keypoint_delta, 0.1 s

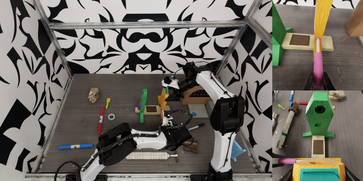R 167 699 538, -75 66 -3, -4 -1 100, 68. L 159 798 413, 0 52 85, 100 -4 2, 15. Camera 882, 0 78 63, 100 0 0

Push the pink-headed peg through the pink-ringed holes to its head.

R500500498500500514501500487 L502501502484501499515500500
